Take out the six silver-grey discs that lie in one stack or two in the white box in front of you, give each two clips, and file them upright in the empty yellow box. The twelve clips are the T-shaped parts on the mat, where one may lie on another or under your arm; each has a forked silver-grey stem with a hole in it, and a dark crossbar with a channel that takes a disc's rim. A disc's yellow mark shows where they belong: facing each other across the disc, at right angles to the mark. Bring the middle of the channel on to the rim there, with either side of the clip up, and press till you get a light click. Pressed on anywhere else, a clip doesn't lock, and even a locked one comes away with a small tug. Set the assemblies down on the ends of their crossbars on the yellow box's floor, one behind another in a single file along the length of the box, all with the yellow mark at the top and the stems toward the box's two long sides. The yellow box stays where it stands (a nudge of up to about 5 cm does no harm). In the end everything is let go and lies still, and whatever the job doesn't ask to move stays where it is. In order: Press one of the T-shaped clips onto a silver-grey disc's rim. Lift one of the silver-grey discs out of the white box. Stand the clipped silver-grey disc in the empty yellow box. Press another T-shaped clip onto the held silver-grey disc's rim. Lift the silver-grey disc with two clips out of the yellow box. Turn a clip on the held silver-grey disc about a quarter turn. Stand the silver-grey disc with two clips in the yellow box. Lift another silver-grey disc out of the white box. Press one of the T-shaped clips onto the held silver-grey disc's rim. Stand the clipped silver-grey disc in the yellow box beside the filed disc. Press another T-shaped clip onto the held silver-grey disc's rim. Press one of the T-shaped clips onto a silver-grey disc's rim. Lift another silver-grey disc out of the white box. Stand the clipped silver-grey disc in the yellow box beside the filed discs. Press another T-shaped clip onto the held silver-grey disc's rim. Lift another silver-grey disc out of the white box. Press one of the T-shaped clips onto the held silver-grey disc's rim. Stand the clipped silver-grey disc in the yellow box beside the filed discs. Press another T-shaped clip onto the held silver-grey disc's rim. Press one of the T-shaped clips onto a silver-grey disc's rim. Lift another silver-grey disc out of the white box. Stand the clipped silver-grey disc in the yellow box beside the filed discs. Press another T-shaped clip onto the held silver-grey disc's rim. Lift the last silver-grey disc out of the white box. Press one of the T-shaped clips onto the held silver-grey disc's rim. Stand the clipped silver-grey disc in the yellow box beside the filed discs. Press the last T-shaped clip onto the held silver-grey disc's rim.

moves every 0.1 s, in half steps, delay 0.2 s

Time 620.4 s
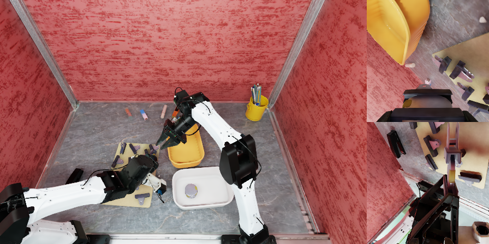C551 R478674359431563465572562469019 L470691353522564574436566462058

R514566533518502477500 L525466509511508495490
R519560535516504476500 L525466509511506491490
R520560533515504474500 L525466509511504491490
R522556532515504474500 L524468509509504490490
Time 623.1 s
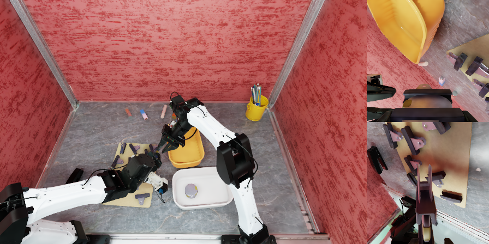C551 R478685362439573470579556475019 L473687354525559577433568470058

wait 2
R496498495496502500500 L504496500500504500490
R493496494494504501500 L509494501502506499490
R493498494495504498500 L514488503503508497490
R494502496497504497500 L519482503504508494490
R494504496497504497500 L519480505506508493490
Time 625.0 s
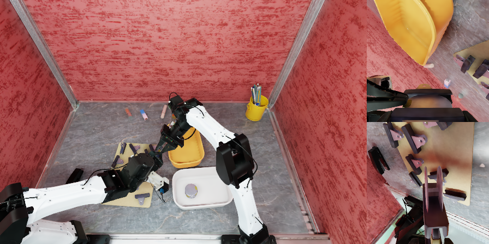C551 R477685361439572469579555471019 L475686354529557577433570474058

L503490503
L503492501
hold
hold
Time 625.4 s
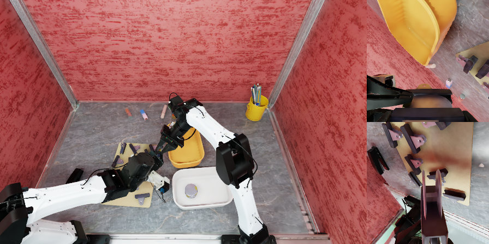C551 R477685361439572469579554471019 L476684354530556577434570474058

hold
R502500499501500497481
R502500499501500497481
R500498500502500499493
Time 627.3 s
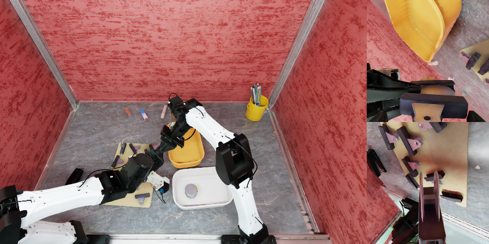C551 R477686361440574469580553472007 L476681352531554578435572475070

R516500528537470499493 L450540454453450466509
R532504554566446496493 L451560471442430451506
R544514572585428490493 L455566476439418439500
R560530585595408479493 L461564480439410433500
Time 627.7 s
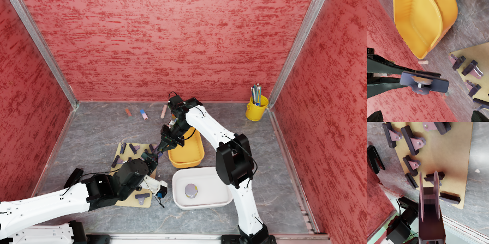C551 R478684362441576472581556484007 L471678344530559575452577458078

R575548594599396466493 L464566483440406432500
R581556598593390454493 L466566482441402434500
R584554599590390446493 L468564481444400435500
R579546599580388444493 L467562479448396440500
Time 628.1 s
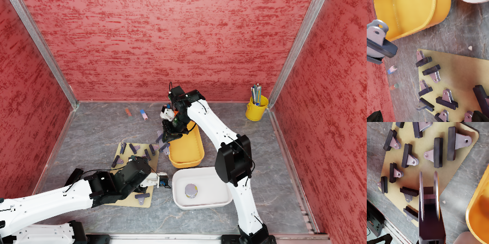C551 R483682372454588489578546543007 L465686343521570569502570428078

R578542595574390438493 L467560479450394443500
R572540597565390437493 L467560479453390446500
R570546592556390432493 L465560480455386450500
R557554587544404440493 L465560478456382454500
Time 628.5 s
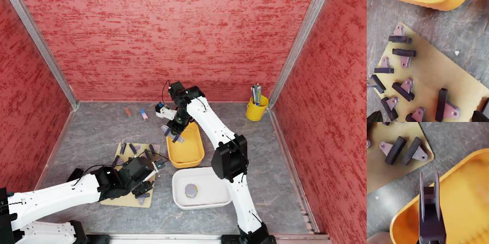C551 R492685383474596509546504589007 L461693341512579560557544430078

R548564577531420445493 L464560476460380456500
R534576568519446459493 L461558475464378461500
R524586561510466472493 L461558475466376467500
R518590551503484481493 L462552477469382474500
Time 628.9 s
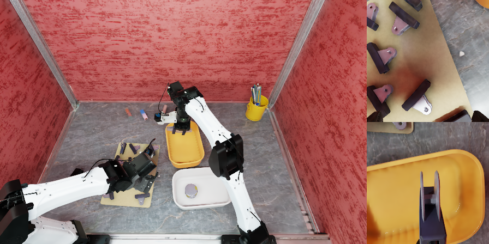C551 R498691392490597521500479598007 L458700339503587549594514469078

R514592544499492487493 L465548478473390479500
R514576538498498490493 L467540479477416488500
R513562529499500492493 L469532478481440495500
R512544523501500493493 L474524481486464502500
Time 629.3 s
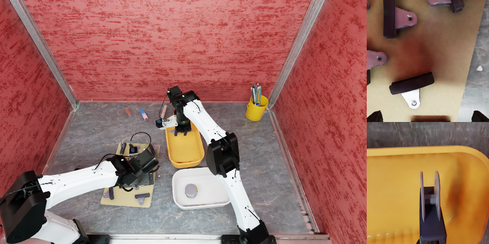C551 R500701397495598521488478597007 L456706338494592538597497523078

R512532519501502493493 L476518480487480506500
R513530516501502493493 L479516481489490509500
R514528513499502492493 L479516481487494510500
R514528513499502492493 L479516481488496512500
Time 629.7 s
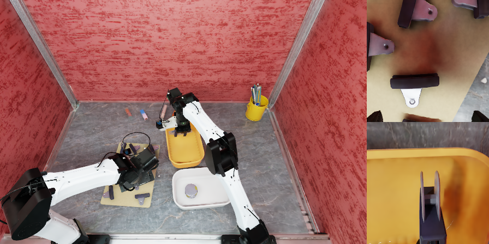C551 R499704399495598521487478597007 L455708338492593535591492541078

R516528513499502492493 L479516481488498512500
R517528508497502493493 L480514483489500511500
R515520504498502494493 L486508487492500508500
R508510503 L491506493495500504500
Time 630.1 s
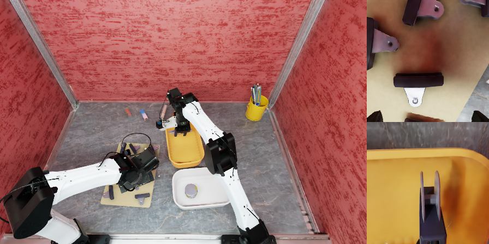C551 R500706400496598522487478597007 L454709337490594533590495543078

L494504496
hold
R497500499
R496498500
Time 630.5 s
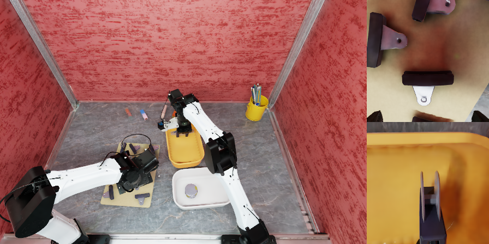C551 R501708401498598521487479597007 L453710336487595530590499543078

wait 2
R497506499
R497512499499500498493
R499512498
R498516496498500496493
R501520497498500494493
R501524497
R499526498
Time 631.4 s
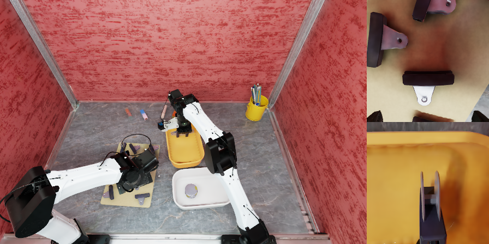C551 R502708401498598521487479597007 L453710336487595530590499543078

R497522499
R497522499497500499493
R497524497
R497526497
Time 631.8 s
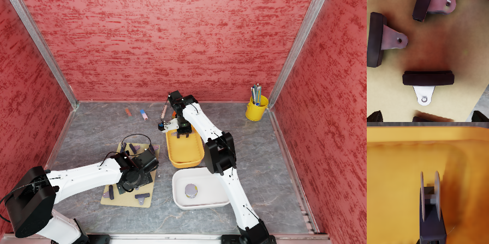C551 R502710401500598521487480597007 L453710336487595530590499543078

R497524497496500500493
R497524497
R498524496
R498526496495500498493
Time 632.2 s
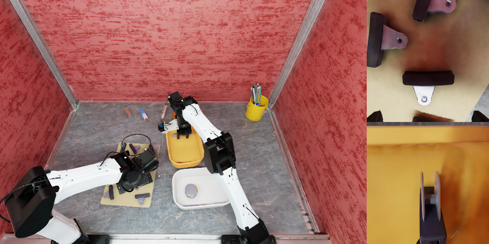C551 R502712401500598520487480597007 L453710336487595530590499543078

R498526496
R498526496
R500500500500500500493
hold
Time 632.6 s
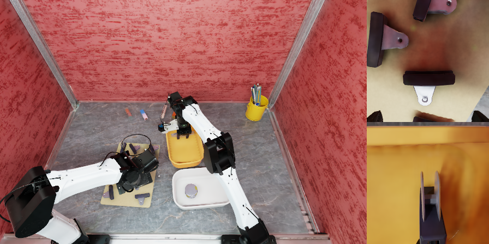C551 R502712401500598520487481597007 L453710335487595530590499543078

hold
hold
R500502500500500500514
R500502500500500500505
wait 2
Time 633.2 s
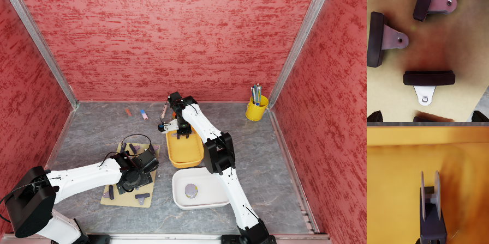C551 R502712401500598520487481597012 L453710335487595530590499543078

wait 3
R500502500
R499502503
R500500504502500499500
R499500507
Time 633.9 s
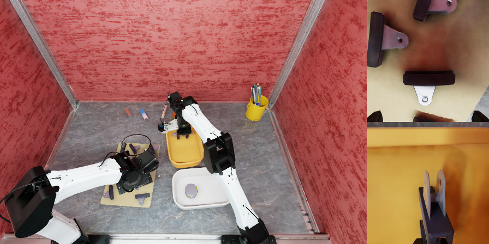C551 R502712402500598520487480597012 L453710335487595530590499543078

R501500506503500501500
R501500506
R500500504
R499498503
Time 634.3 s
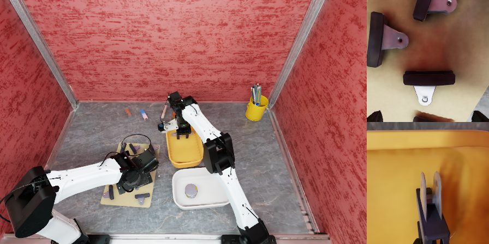C551 R501713402500598521487480597012 L453710335487595530590499543078

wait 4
R498498501502500499506
R498498501502500499506
hold
hold
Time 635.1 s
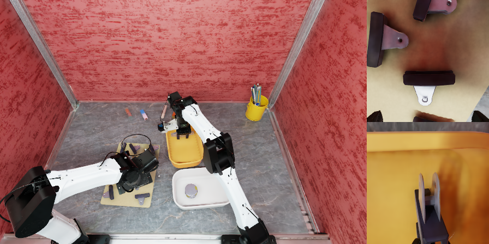C551 R501713403500598521487479597015 L453710335487595530590499543078

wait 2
R500480500503500501500
R501464502506500504500
R501442502509500505500
R498418501514500507500
R496392502517500510500
R498374501520500511500
